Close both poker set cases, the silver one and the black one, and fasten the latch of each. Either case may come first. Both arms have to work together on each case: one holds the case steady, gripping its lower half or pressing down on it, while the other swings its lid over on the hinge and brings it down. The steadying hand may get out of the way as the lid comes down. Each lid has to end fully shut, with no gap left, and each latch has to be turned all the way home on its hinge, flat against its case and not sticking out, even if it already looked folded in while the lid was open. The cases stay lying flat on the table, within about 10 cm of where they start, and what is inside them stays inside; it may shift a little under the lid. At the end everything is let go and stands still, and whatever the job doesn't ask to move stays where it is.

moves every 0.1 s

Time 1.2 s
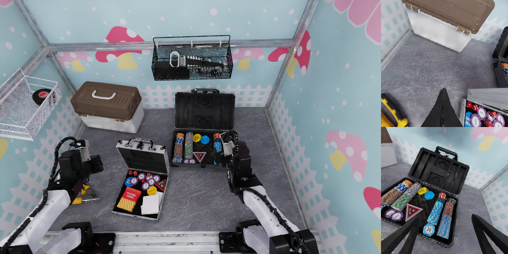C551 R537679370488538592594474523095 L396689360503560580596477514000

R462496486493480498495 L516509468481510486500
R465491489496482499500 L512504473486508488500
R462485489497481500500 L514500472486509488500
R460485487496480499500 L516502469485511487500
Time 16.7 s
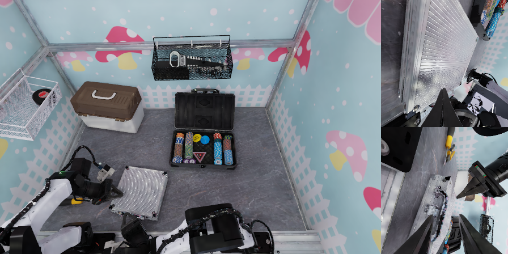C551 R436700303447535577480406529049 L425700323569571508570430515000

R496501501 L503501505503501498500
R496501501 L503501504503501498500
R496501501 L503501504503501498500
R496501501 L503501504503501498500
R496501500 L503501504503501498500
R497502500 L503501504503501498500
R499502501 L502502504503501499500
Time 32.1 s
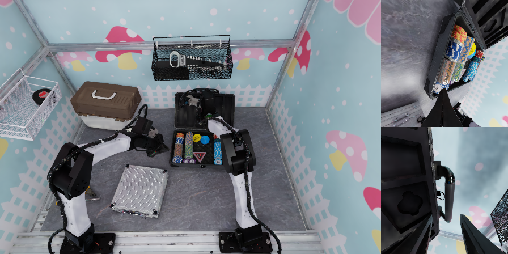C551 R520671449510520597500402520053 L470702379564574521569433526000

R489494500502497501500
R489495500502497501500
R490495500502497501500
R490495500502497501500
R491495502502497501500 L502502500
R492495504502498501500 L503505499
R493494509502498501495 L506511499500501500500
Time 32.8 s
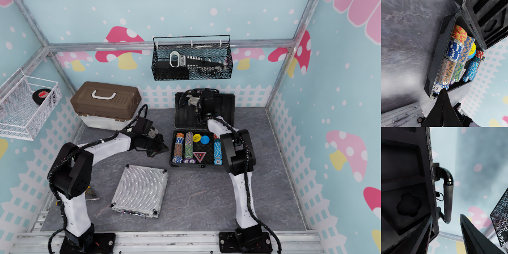C551 R520670450509519598501402519052 L470702379564574521569433526000

R495495513502498501495 L510516498500502500500
R497498515 L510521497
R497502515 L508522497
R498505514 L503521497500501500500
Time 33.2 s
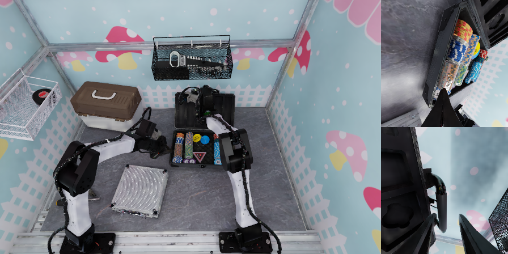C551 R518669454508516598501401516049 L473707380564574520570433525000

R499506512 L499521496
R500506509 L498520495
R499505506 L497518495
R498503505 L497516495
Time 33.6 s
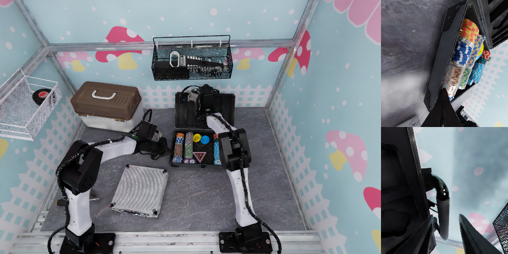C551 R519670457508517598501401517049 L473710380565573521569432524000

R497503504 L495518494
R498502504 L495519492
R498502503 L494521491497501502500
R498502502 L493523490497501503500
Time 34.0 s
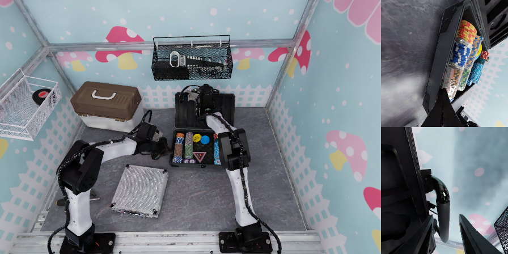C551 R519670458508517598501401517049 L474710381566571522568430522000

R498502501 L493522489496501503500
R499502501 L493521488496501504500
R499502501 L492521488495501504500
R498501501 L492521488495501504500
R498501501 L492521487495501504500
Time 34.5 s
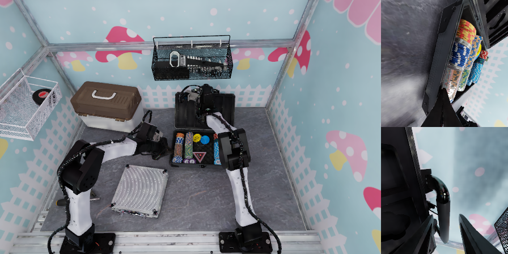C551 R519671458508517598501402517049 L474710381567571522567429521000

R498501501 L492520487495500504500
R498501501 L492520487495500504500
R498501501 L492520487495500504500
R498501501 L491520487495500505500
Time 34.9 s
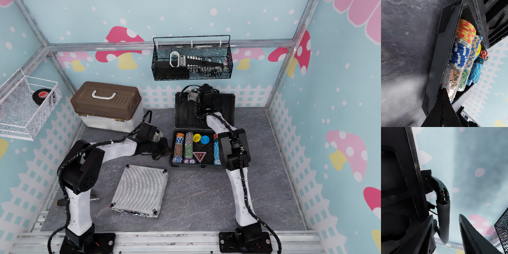C551 R519670458508518598501402517049 L474710381568570522567429521000

L491520487494500505500
L491520487494500505500
L491520487494500505500
L491520487494500505500
L491520488494500505500
L491520488494500505500
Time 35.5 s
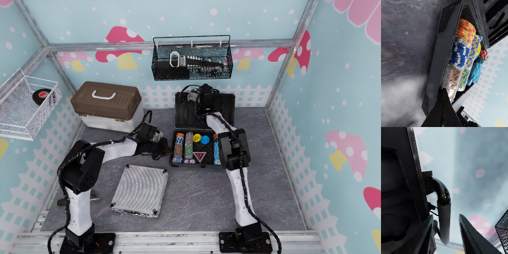C551 R518671458507518598501402518049 L474711381568570522567429520000

L491519488495500504500
L491518488495500504500
L491518489495500504500
L491518489494500505500
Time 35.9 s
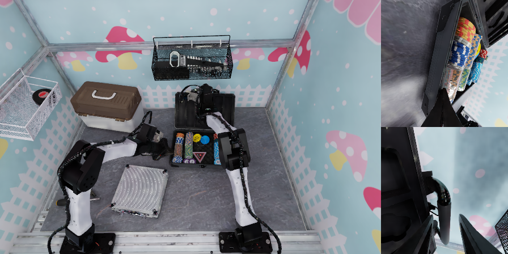C551 R518671458507518598501402518049 L475711381568569522567428519000

L491518489494499505500
R501500500500500500495 L491518489494499505505
R501500500500500500495 L491518489494499505500
R500500500500500500490 L491518489494499505500
R500500500500500500490 L491518489494499505500
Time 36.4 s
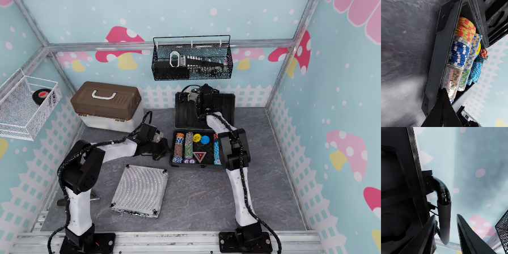C551 R518671458507518598501402518038 L475711381568569522567428519000

R500500499500500500490 L491517490494499505500
R500500500500500500490 L491517490494499505500
R500500500500500500490 L490517490494499505500
R500500500500500500490 L491517490494499505500
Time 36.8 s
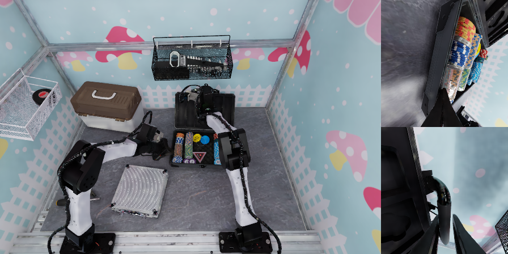C551 R518671458507518598501402518024 L475711381568569522567428519000

R500500500500500500490 L491517490494499505500
R500499500500500500490 L490517490494499505500
R499497500500500500491 L490517490494499505500
R499497500501500500492 L491517490494499505500
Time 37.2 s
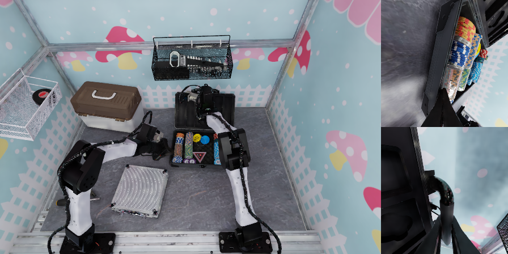C551 R518672458507519598501402519017 L475711381568569522567428519000

R500497500501500500495 L491517490494499505500
R500497500501500500495 L491517490494499505500
R500497500501500500505 L491517490494499505500
R500497500 L490517490494499505500
R499494497 L491517490494499505500
R499491494 L491517490494499505500
R499481485 L491517490494499505500
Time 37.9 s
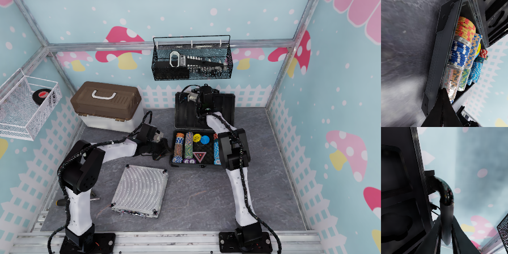C551 R518672458507519598501402519017 L475711381568569522567428519000

R498471475 L491517490494499505500
R498462465 L491517490494499505500
R501456458 L490517490494499505500
R501459459 L491517490494499505500
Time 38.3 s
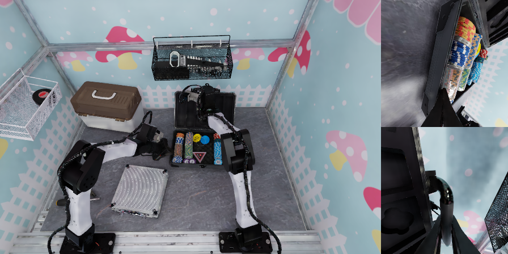C551 R518664451504517598501402517017 L475711381568569522567428519000

R501463457499503499500 L491517490494499505500
R501466455499503499500 L491517490494499505500
R501468454499503499500 L490517490494499505500
R500471451499503499500 L491517490494499505500
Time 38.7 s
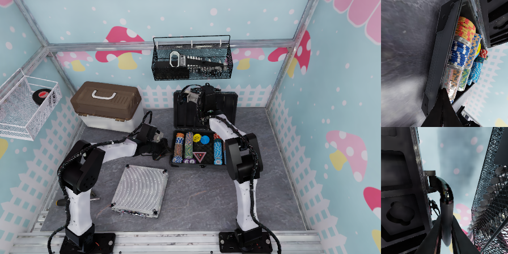C551 R517656440504518598501402518017 L475711381568569522567428519000

R500474449498503499500 L490517490494499505500
R500477450498503499500 L491517490494499505500
R500481449497503499500 L491517490494499505500
R500484447496503499500 L491517490494499505500
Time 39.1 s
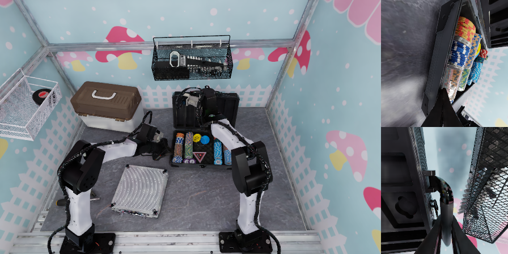C551 R517650428504519598502402519017 L475711381568569522567428519000

R500486448496503499500 L491517490494499505500
R500490446495503499500 L491517490494499505500
R500494446494503499500 L491517490494499505500
R500496447494503499500 L491517490494499505500
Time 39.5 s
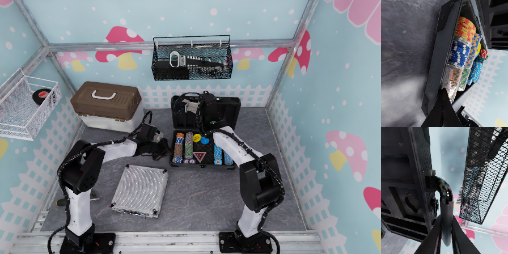C551 R516648414504524597502403524017 L475711381568569522567428519000

R500500446494503499500 L490517490494499505500
R500504446494503499500 L490517490494499505500
R500506448495503499500 L491517490494499505500
R501510449495502499500 L491517490494499505500
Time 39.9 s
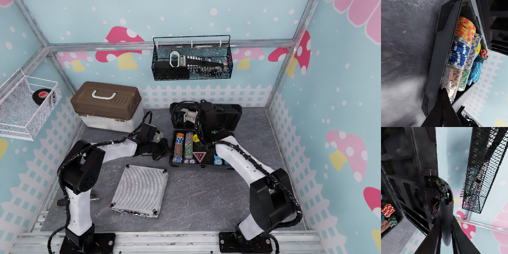C551 R515649400505529595502404529017 L475711381568569522567428519000

R501513449495502499500 L491517490494499505500
R501515452495502499500 L491517490494499505500
R501519453494502499500 L491517490494499505500
R501522455495502499500 L490516490494499505500
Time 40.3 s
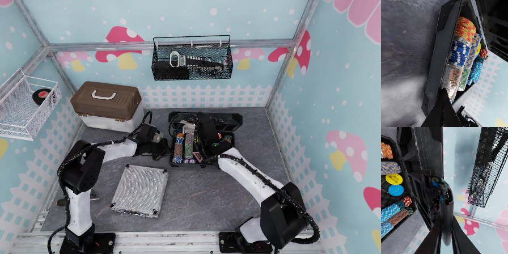C551 R514654387505535594503406535017 L475711381568569522567428519000

R501523457495502499500 L490516490494499505500
R501526459495502499500 L490512490494499505500
R502529461495502499500 L490509490494499505500
R502529463495501499500 L490506490494499505500
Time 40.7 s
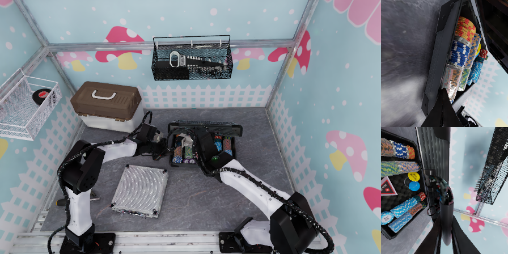C551 R513662376506540591503408540017 L475711381568569522567428519000

R502533465495501499500 L488498491494499505500
R502535468496501499500 L487490491494499505500
R502532472497501499500 L487486492494499505500
R503534475497501499500 L481476495496499504500
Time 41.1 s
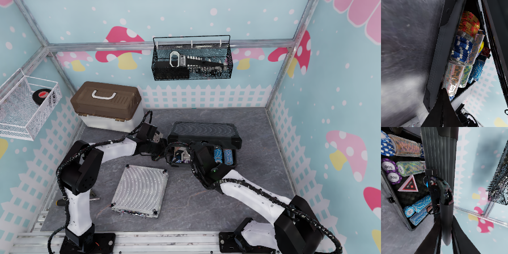C551 R513674367506547588503412546017 L474710378567572518569431522000

R503534478497501499500 L477466499498499503500
R503523484 L479466503
R504521487500501499500 L477458507
R504521488 L483445510507501496500
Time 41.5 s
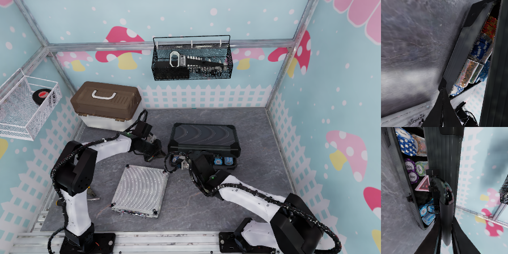C551 R512684362505551586503414551017 L464710375560579513574440531000

R504519489501502499500 L490440513510502494500
R504521490 L492437515511502493500
R504518491502502498500 L495442513511503492500
R505515492503502498500 L498449510509503492500
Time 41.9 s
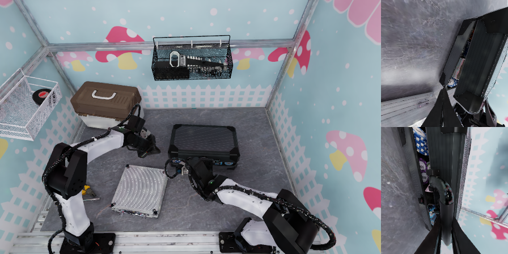C551 R512692360505553585504415553017 L458702377559580514574440531000

R505513493504502498500 L501455509509503492500
R505510494504502498500 L506457510510503492500
R505509494504502498500 L508458511511503492500
R505508495503502498500 L509458512511503492500
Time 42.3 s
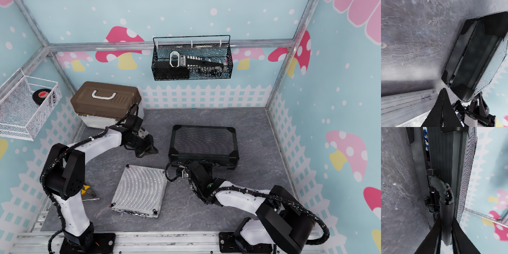C551 R512697360505553585504415553017 L457702376558580512574441532000

R505506495504502498500 L509458513512503491500
R505506495504502498500 L510458514512503491500
R505504495504501498500 L510459514512502491500
R505503495503501498500 L509459514512502491500
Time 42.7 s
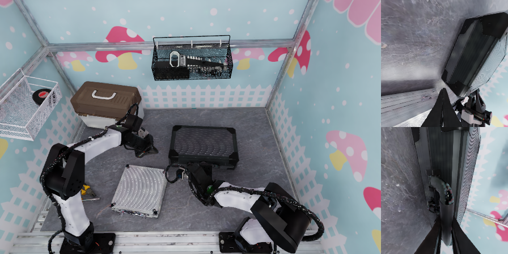C551 R512700359505552585504415552017 L457701376558580512575441532000

R505503495503501498500 L509459514512502491500
R505502495503502498500 L510459514512502491500
R505502495503502498500 L510460514511502491500
R505502495502501498500 L510460514511502491500
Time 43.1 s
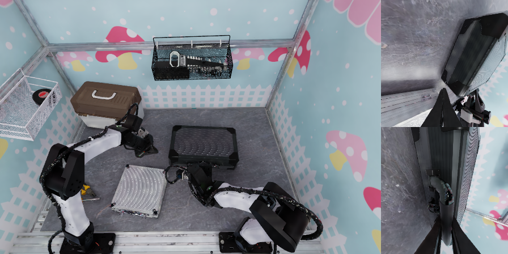C551 R512700359505551586504414551017 L457701376558580512574441532000

R505502495 L510460514511502491500
R505502496 L510460514512502492500
R505502496 L510460515512502492500
R505502495 L508464513511502492500
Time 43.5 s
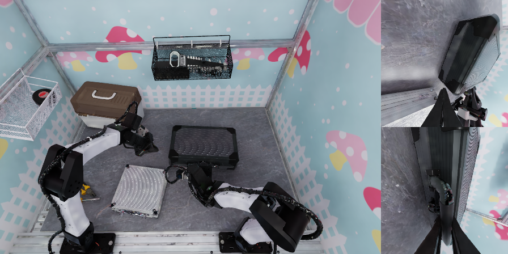C551 R512700359505551586504414551017 L457698377560579514573439530000

R505502495 L507471511509502493500
R505502496 L506475510508502494500
R505502495 L506476510508502494500
R505502495 L507476510508501495500
R505502495 L507476510508501495500
R505502495 L507476510508501495500
